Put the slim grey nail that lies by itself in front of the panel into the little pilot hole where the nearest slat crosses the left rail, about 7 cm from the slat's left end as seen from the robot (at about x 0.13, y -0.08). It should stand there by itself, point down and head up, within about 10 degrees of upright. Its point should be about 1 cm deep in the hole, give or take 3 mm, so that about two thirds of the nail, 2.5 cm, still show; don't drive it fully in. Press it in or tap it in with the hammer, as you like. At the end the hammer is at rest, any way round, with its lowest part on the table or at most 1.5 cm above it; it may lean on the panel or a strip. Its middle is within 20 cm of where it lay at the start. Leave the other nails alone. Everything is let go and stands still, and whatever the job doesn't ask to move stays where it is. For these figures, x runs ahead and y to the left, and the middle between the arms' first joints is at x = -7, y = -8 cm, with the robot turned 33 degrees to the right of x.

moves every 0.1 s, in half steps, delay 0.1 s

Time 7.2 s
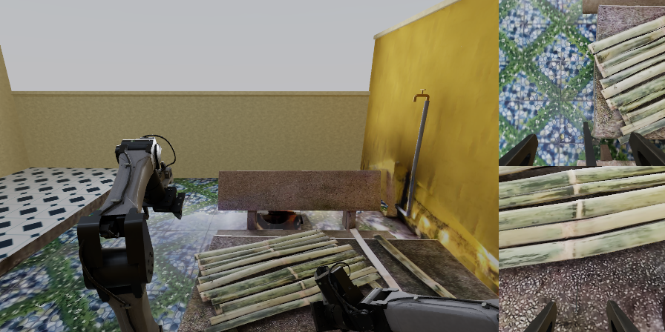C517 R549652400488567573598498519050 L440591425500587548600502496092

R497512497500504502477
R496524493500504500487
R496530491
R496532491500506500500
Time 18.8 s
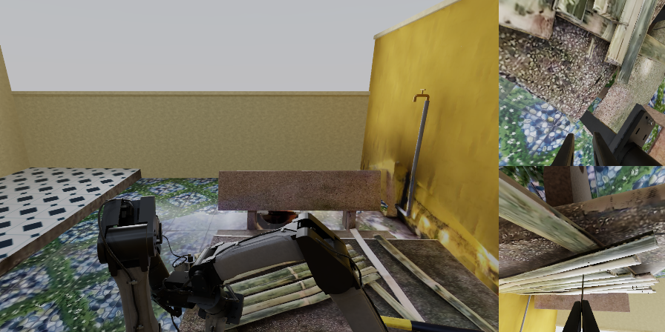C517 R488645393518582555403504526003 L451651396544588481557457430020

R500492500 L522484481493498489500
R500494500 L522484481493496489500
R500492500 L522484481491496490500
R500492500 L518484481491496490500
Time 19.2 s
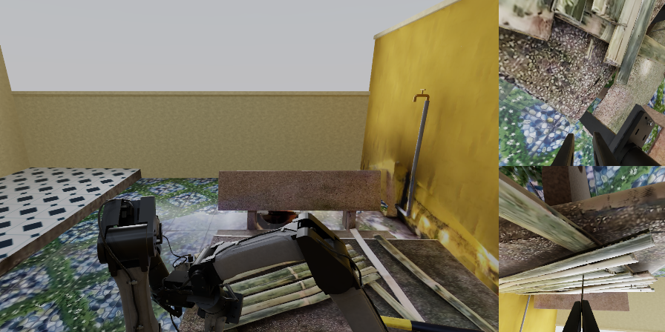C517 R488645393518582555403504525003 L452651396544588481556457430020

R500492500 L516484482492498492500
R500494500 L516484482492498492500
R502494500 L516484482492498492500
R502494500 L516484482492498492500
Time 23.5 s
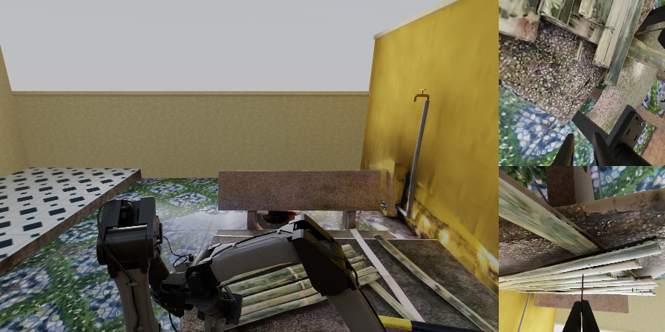C517 R488646393520581555403508525003 L454649394547586480556453431020

R492500502 L503496495
R492500502 L503496497
R494500501 L503496497
R494500501 L503496497
R492500502 L503496497
R494500501 L503496497
R494500501 L502498498
R492500502
R494500501
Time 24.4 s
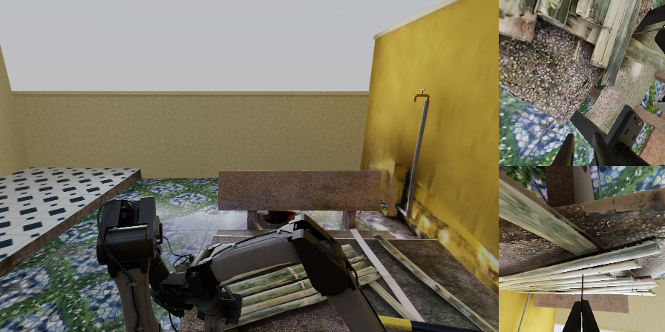C517 R488646393520581555403507525003 L454649394548585479555452432020

R494500501
R494496501501496504497
R494492501501492504497
R494490501501486504497
R496488501501480504497
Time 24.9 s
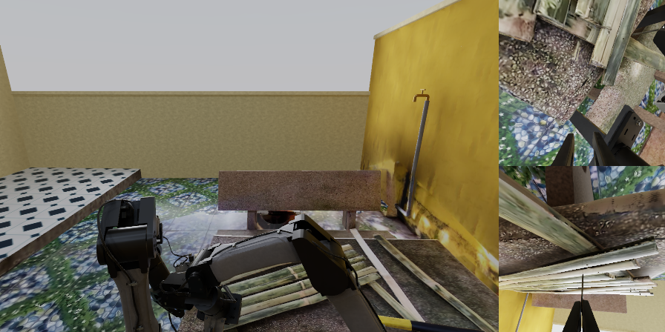C517 R487646393519581555403508523003 L454649394548585479555452432020

R500486500499476504497
R498478500500474508497
R498482502500476508497
R495488503500480510497
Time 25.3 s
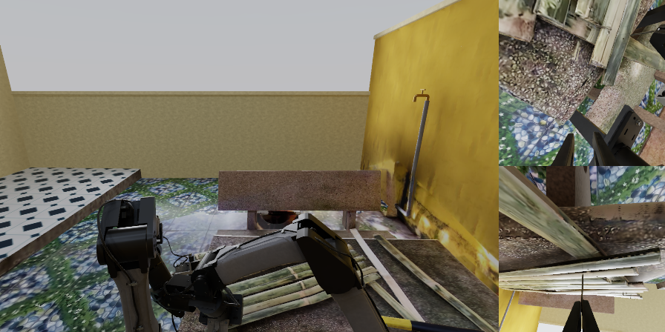C517 R488647393515581556401510512003 L454649394548585479555452432020

R493492504500486510497
R495494503500492510497
R498492502500496510497
R502488502500498508497
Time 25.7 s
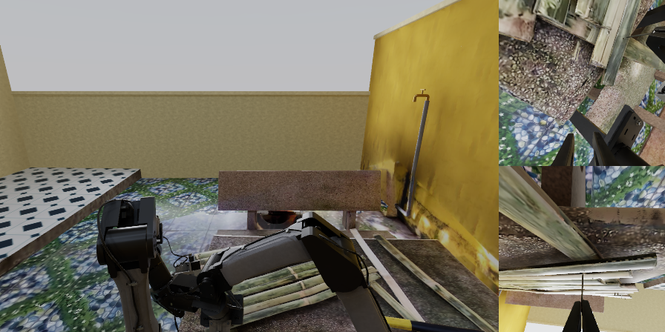C517 R487648393510581557401509504003 L454649394548585479555452432020

R504486501500500508497
R502482502500500508497
R502482502500500510497
R502482502500500510497
R502482502500500510497
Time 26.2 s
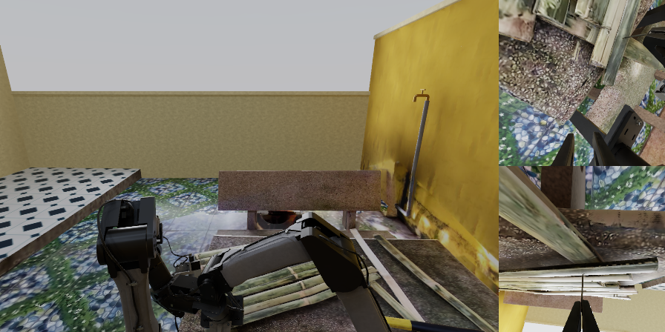C517 R487649393510581558401510503003 L454649394548585479555452432020

R502482502500502508497
R504482501500502508497
R502482502500502508497
R502482502500502508497
R502482502500502508497
R502480502500502508497
R502486500499500506497
R502494500500500502497
R500498500
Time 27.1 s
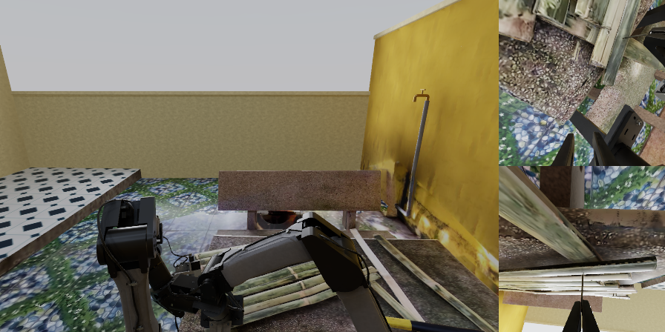C517 R487648393509581558400510503003 L454649394548585479555452432020

R500500500500500500497
R500502500
R500504500
R500508500500500498497
R500508500
R500508500
R500508500
R500508500
R500508500
R500506500
R500506500
R500504500
R500504500
R500504500
R500504500
R500504500
hold
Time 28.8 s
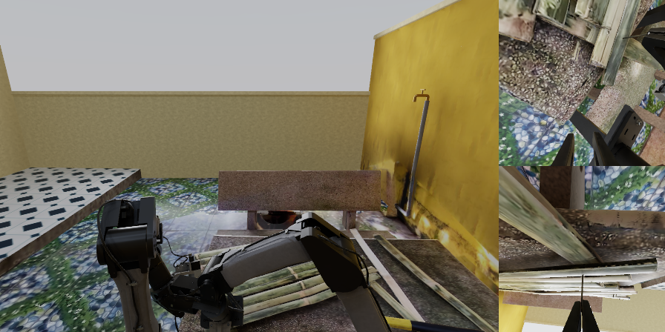C517 R487649393510581558401510503003 L454649394548585479555452432020

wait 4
R508518490493500495497
R516538482488500491497
R523558474480500486497
R531576464475500481497
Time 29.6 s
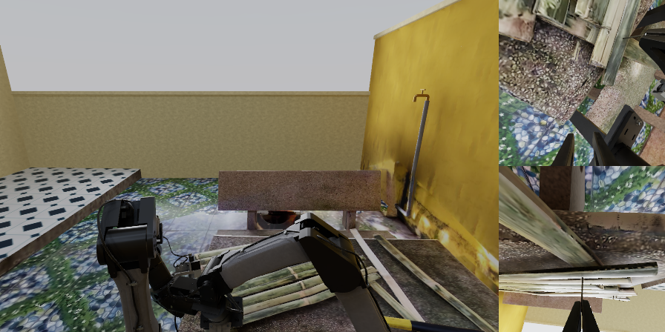C517 R487650393510581558401510503003 L454649394548585479555452432020

R540590458470500476497
R547606452465502473497
R551614447461502472497
R556622442456504471497
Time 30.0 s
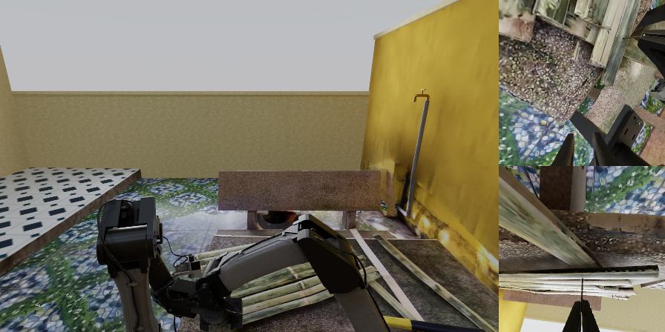C517 R486650393511580560401512502003 L454649394548585479555452432020

R556620440454504471497
R556618440453504472497
R556618440453504474497
R556612438453504474497
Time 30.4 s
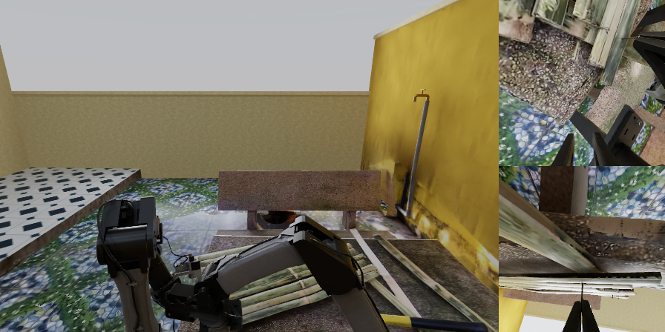C517 R486651393512579560401513502003 L454649394548585479555452432020

R556610438453504474497
R554610438453504476497
R542584451463504482497
R527558467473502488497
R516530480481502496497
R506502492490502502497
R506502490490502502497
R506504490490502502497
R506506490490502502497
